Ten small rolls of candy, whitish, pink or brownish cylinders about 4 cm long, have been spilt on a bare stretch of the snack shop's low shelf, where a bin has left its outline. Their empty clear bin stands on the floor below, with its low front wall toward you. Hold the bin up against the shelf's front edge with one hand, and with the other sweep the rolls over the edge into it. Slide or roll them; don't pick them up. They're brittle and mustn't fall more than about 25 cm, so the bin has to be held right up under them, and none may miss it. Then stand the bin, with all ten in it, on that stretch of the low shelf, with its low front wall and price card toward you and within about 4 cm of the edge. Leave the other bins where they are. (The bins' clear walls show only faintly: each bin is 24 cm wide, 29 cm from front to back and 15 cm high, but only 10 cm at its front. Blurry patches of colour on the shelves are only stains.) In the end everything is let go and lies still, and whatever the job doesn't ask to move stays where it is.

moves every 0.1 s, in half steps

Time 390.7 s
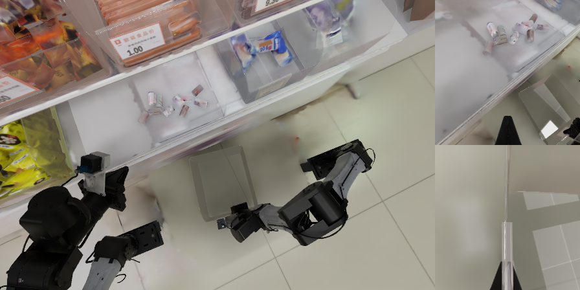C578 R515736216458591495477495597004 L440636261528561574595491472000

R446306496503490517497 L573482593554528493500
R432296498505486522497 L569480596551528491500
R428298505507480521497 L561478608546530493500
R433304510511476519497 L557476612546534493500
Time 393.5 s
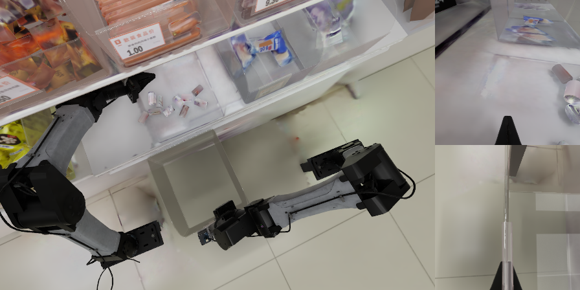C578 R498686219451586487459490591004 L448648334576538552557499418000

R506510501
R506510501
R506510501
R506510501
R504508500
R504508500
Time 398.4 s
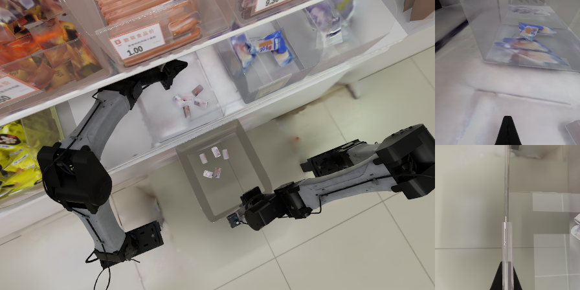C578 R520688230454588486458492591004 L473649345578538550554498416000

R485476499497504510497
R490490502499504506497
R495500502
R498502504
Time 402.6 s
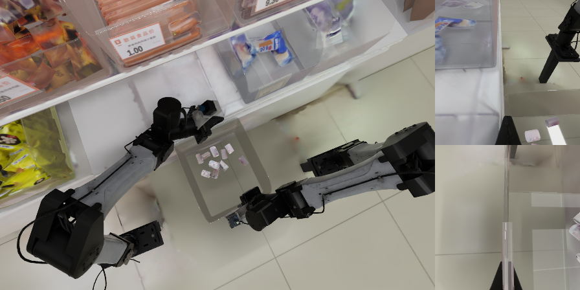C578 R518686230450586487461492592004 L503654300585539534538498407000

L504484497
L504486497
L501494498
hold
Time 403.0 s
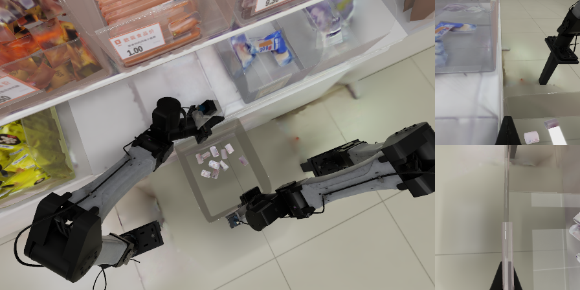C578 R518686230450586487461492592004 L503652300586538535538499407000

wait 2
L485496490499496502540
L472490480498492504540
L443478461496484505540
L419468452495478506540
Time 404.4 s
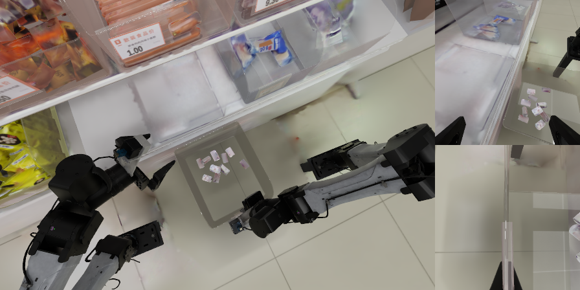C578 R521686226452587486457491590004 L459630270561547564572501431094

R494360481503506504497 L381504415470468516500
R480316490502508510497 L386490415472470515500
R478296494503508512497 L403482417479478512500
R487300498506506510497 L417484419480484510500
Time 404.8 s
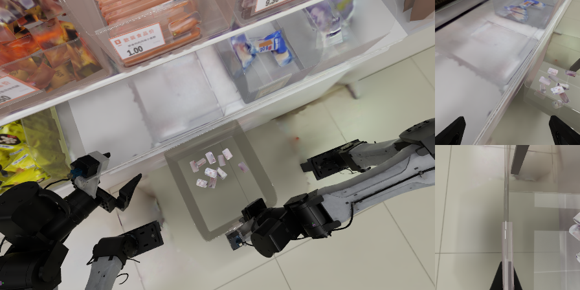C578 R516662221448584485458491590004 L439625259541555572586502449094

R494320517510506503497 L448494433481494506500
R499338533512506497497 L473498447484502501500
R481374575513506495497 L497502465487510498500
R461406608515504496497 L508500479493512496500
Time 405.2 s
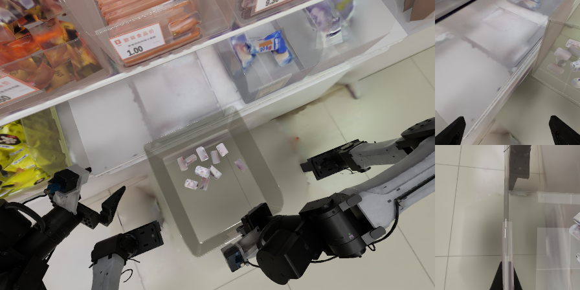C578 R511635223444582485459488591004 L432625252535561571589502454094

R439456639515504496497 L512498493495512496500
R430494644512500493497 L509496500497508496500
R429510628505494494497 L505492503500506496500
R425506608499488497497 L505492504500506496500
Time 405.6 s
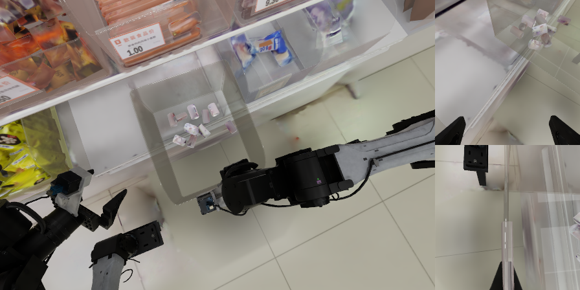C578 R501634247446584497467483593004 L433625251537562569588501452094

R415488597496484505497 L503492504
R407472595494482513497 L503496504
R403462590494482517497
R406460588496482518497
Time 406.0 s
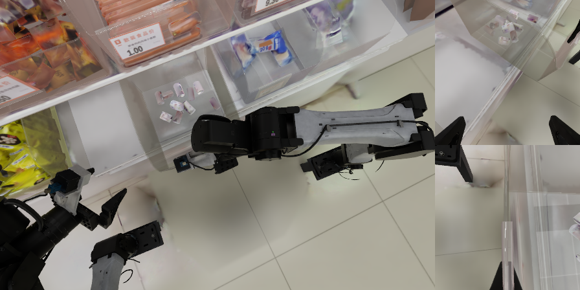C578 R487638270449586496466484592004 L433624251539562568587500450094

R420464577496486518497
R436470562495486515497
R452474543493486514497
R457472533491488514497
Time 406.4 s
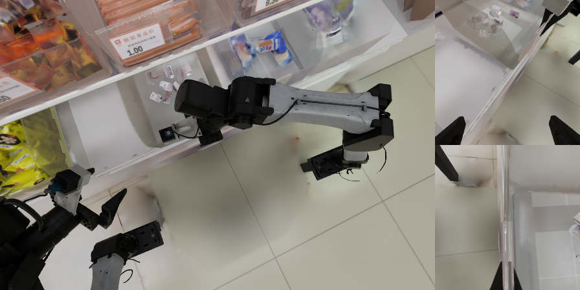C578 R479640285449586497465483592004 L433624251540562568587500450094

R465478512488488512497
R470484501486488511497
R483492489483488507497
R491500482479490501497
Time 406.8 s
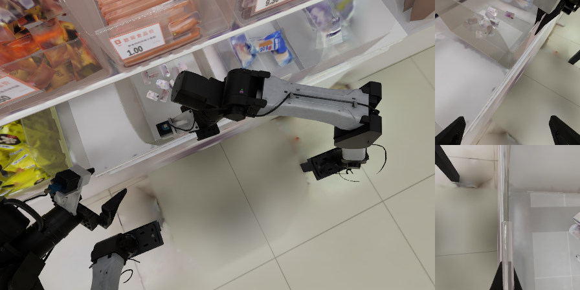C578 R477640287449586493462485591004 L433624251540562568587500450094

R497504479479490498497
R502510477478492496497
R502508477479492497497
R501510476481494498497
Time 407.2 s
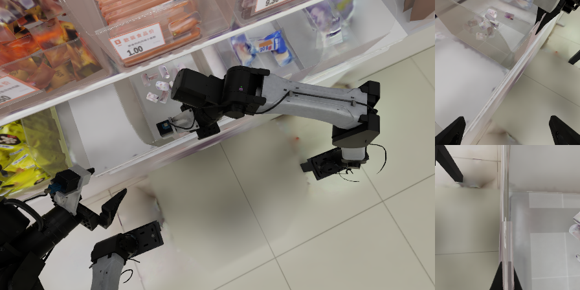C578 R477640287450586491461487591004 L433624251540562568587500450094

R500510478481494498497
R499508479481496498497
R499508479481496498497
R499508479481496498497
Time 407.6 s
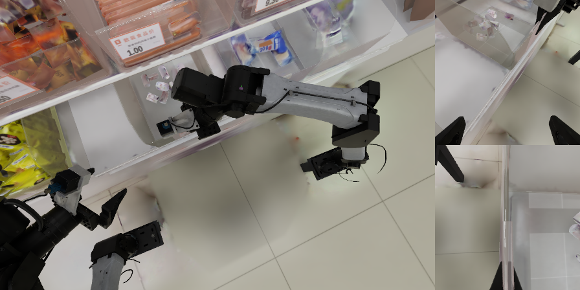C578 R477640287450586490460487591004 L433624251540562568587500450094

R499508479484496497497
R500510478486496497497
R499510479488496497497
R500510482490498497497
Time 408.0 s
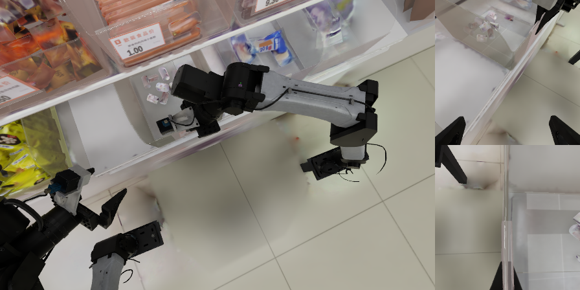C578 R477640287450586487460490591004 L433624251540561568587500450094

R500508487490500497497
R502508487492500498497
R502508487492500498497
R502508487493500496497
R502508487493500496497
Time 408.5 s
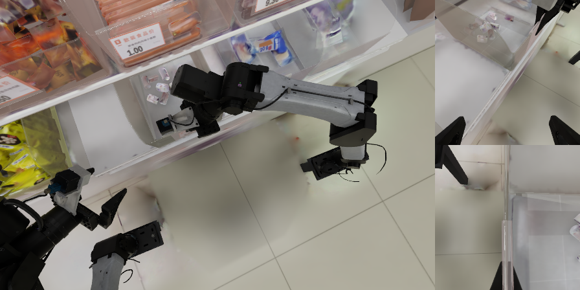C578 R477640287450585486460491591004 L433624251540561568587500450094

R503508490495500497497
R502506492
R504508493
R504506495
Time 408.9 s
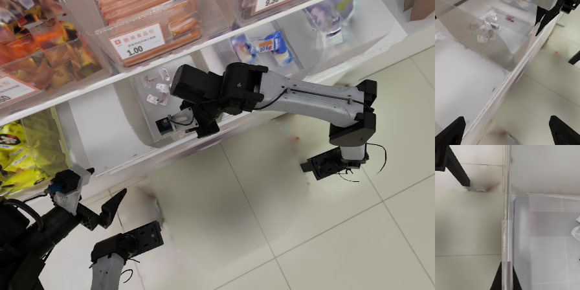C578 R477640286450585484460493591004 L433624251540561568587500450094

R504506495
R504506497
R504506497
R504506497
R504506497
R504506497
R504506497
R504506497
R504506497
R503494499499500497529
R501484498501500498530
R499482506511500505522
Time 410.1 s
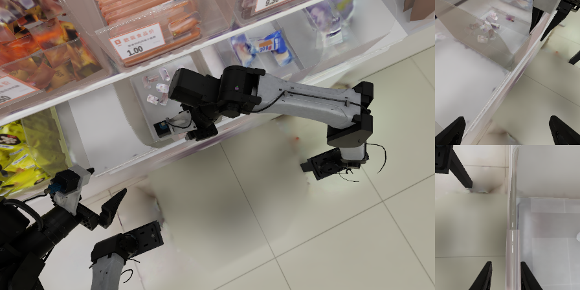C578 R476640284450585483459494591032 L433624251539561568587500450094

R502482523524502510500
R502486546533504514500
R496470563543504521500
R492468572540502519500
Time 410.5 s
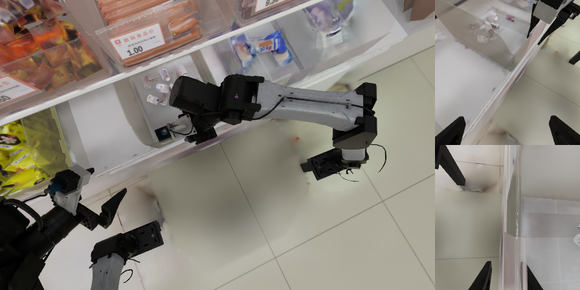C578 R474643285447584490459485590033 L433624251539561568587500450094

R487466578536502518500
R502454563527502513500
R520446550522504509500
R545428540517504506500
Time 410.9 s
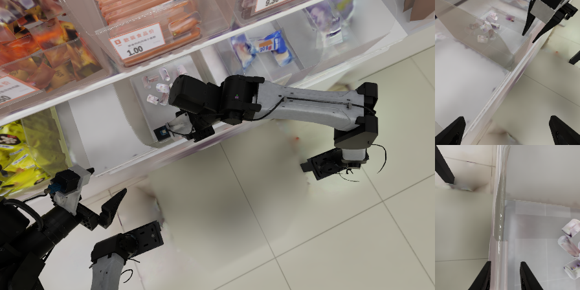C578 R473642288443582495458476588033 L433624251539561568587500450094

R565408532515504505500
R586390524514504507500
R599388520513504504500
R625408512513504502500
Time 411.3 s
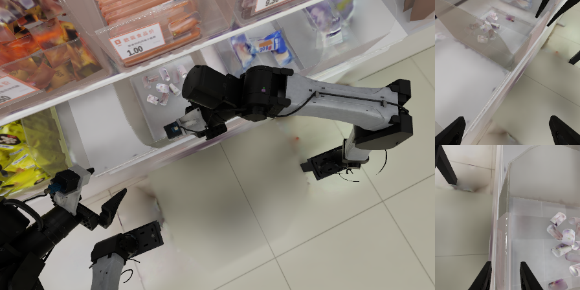C578 R481630287440580497459474587033 L433624251539561568587500450094

R641430507512504499500
R656450500511506496500
R652448498512506499500
R634452499513504502500
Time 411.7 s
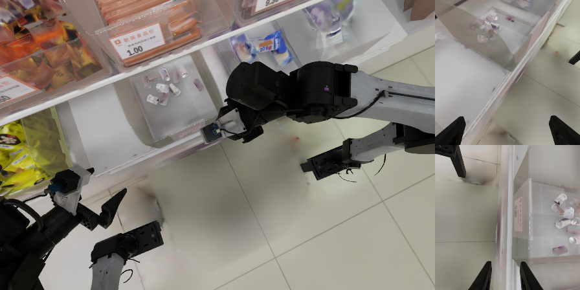C578 R500625284442581497459474587033 L433624251539561568587500450094

R621458499511504501500
R593470505509506500500
R575480510510506498500
R550488516510506498500
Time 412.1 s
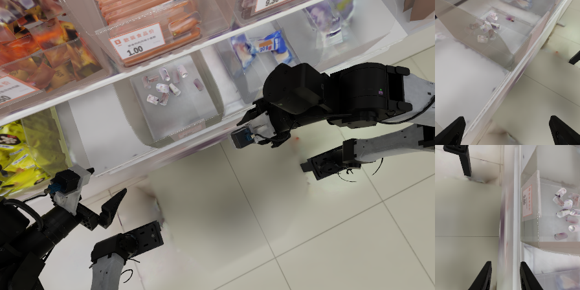C578 R514620280440580497459472587033 L433624251539561568587500450094

R537492520510506498500
R527490522510506498500
R524488523510506498500
R524486523509506500500
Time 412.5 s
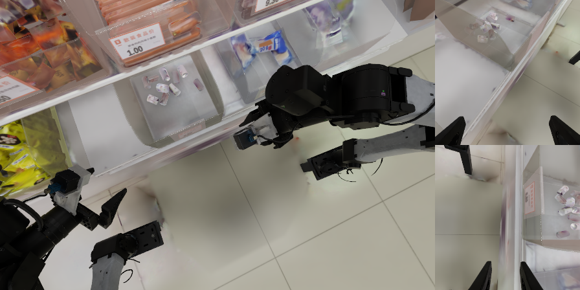C578 R515620280441581498459472587033 L433624251539561568587500450094

R524486523509506500500
R522486519508506502500
R515488514506504501500
R508496511
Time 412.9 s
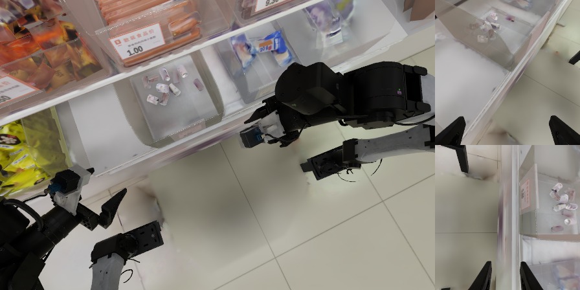C578 R518618281440580501461470587033 L433624251539561568587500450094

R501504507
R497504505
R496502500
R496502500
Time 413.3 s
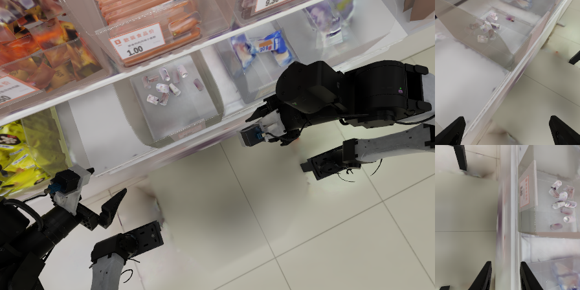C578 R519618282441580502461469587033 L433624251539561568587500450094

R496502500
R496502500
R496502498
R496502498
R496502498
R496502498
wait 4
L511504505502494501500
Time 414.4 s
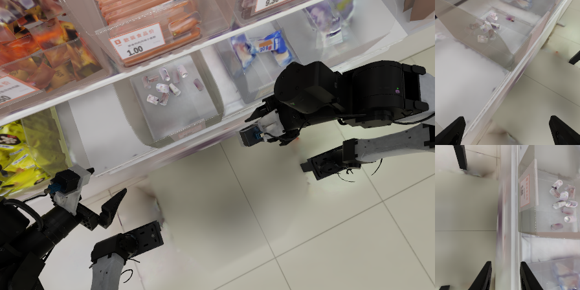C578 R518619282441581502461469587033 L433624251539561569587500451094

L522508511504486500500
L531510518506480501500
L524508527507470499500
L515504538510462498500
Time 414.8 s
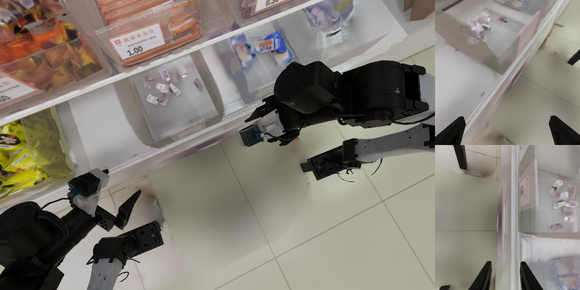C578 R518619282441581502461469587033 L441627251539561569587501450094

L509506546510454498500
L508502548514452498500
L508496548517450497500
L510496552520446496500
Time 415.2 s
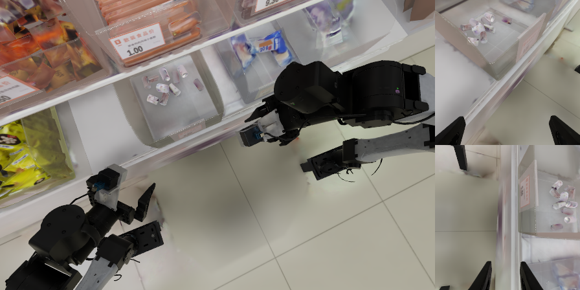C578 R518618282441581502461469587033 L448630254531559575592502460094

L513498555520444496500
L523504558520442496500
L527506560521438497500
L538504563527434495500
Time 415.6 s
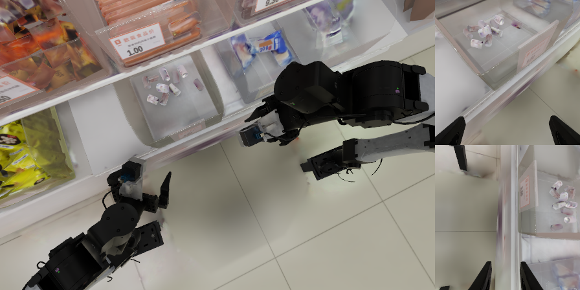C578 R518618282441581502461469587033 L457634260516557581597505477094

L545504564529428494500
L549500564533428492500
L554488562537428489500
L553476559540432486500
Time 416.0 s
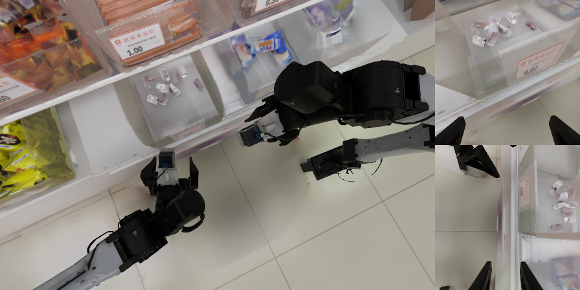C578 R518618282441581502461469587033 L469642268490552585599510506094

L552472554540436486500
L542484547536442491500
L534494541530446497500
L504498551526458502500
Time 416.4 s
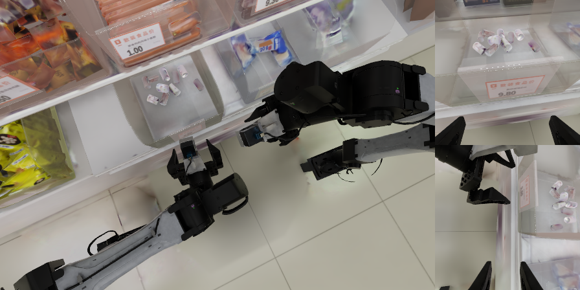C578 R518618282441581502461469587033 L480643277470542586595501532094

L481500562520470505500
L460496559514482509500
L460490559512488508500
L470494548507494512500
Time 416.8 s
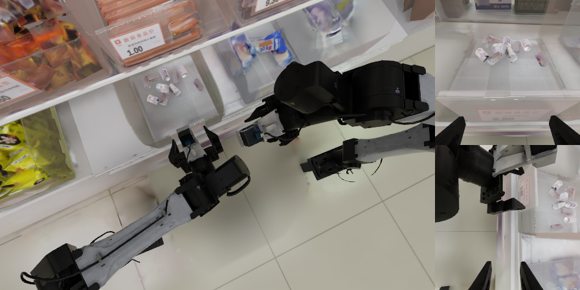C578 R518618282441581502461469587033 L477643285463539585591496541094

L476498540505498513500
L475496537503498512500
L474496536503496512500
L478496527501496512500
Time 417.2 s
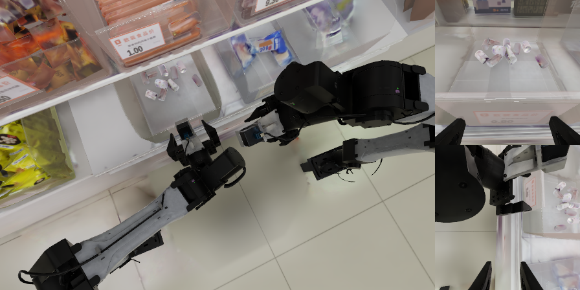C578 R518618282441581502461469587033 L476643290463537585591497541094

L482498518502498510500
L484500510500498509500
L486500506500496509500
L484498506500496509500
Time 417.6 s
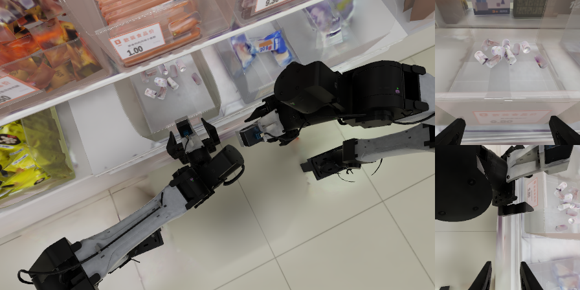C578 R518618282441581502461469587033 L475643291463536586591498540094

L484498506500496509500
L484498506500496509500
L487498505501496507500
L490500502502496505500
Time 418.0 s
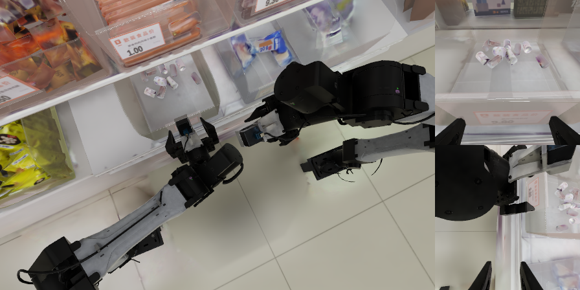C578 R518618282441581502461469587033 L475643292462536585591500540094

L493500501
L493500501
L494500499
L494500499
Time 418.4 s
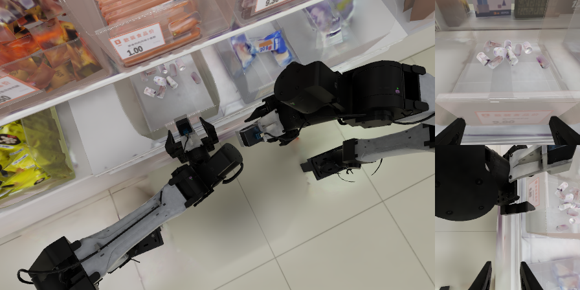C578 R518618282441581502461469587033 L474643292461535585591500541094

L496500500
hold
hold
hold
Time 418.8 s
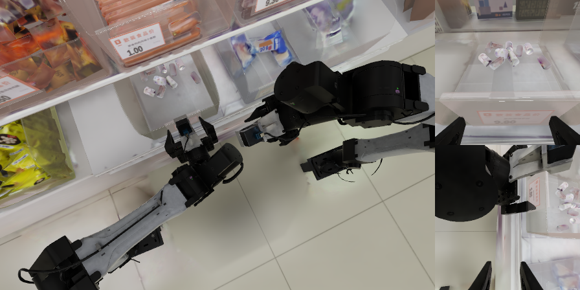C578 R518618282441581502461469587033 L474643292460534585591501542094

hold
L509500482
L518498464
L515490432496508498500
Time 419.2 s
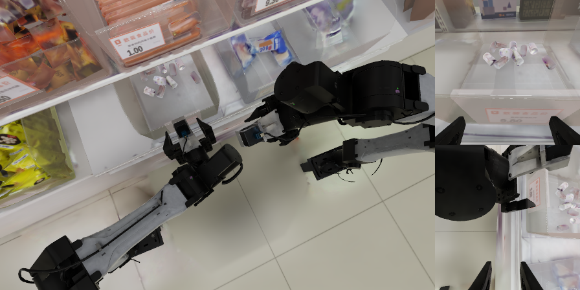C578 R518618282441581502461469587033 L472643290458534584590502544094

L514480407495518497500
L491470400492530494500
L457460406493536492500
L442460418489542490500
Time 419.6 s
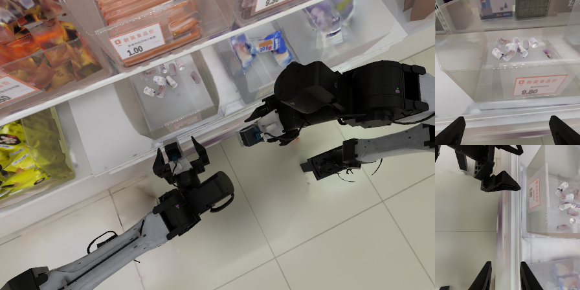C578 R518618282441581502461469587033 L466639275466534588594503535094

L450468429487548489500
L477480447486546491500
L493490459487540496500
L516500477487532498500
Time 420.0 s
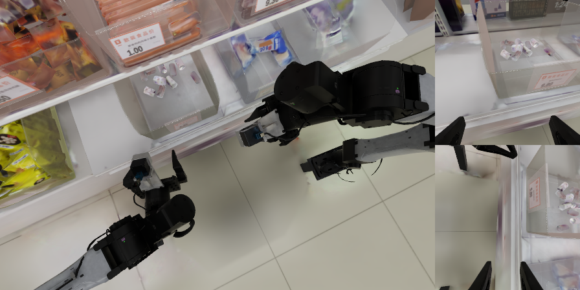C578 R518618282441581502461469587033 L456634267479537591598501522094

L525508485487526498500
L529510492490520497500
L526508493491518496500
L524506492494516495500
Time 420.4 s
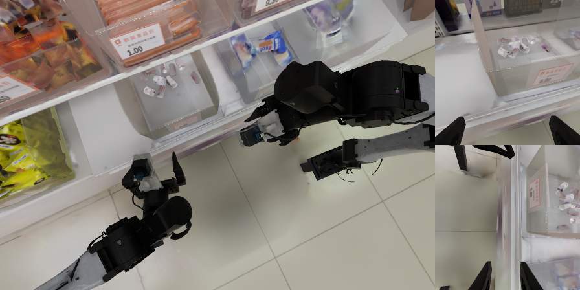C578 R518618282441581502461469587033 L457635267482539591598503518094

L523506493494516495500
L521502493495514493500
L518498495496510494500
L514498498498506495500
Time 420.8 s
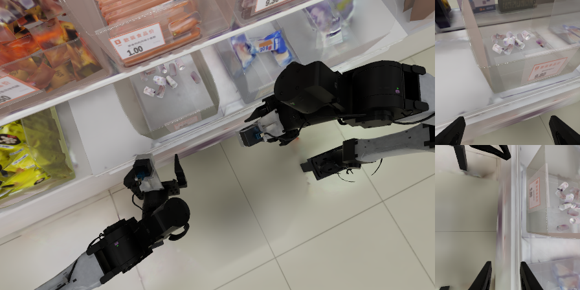C578 R518618282441581502461469587033 L458636266487542590599502513094

L509498500
L504496500
L502496501
L502496501
L502496501
L502496501
L502496501
L500496500
L500496500
L500496500
L499496502
L499496502
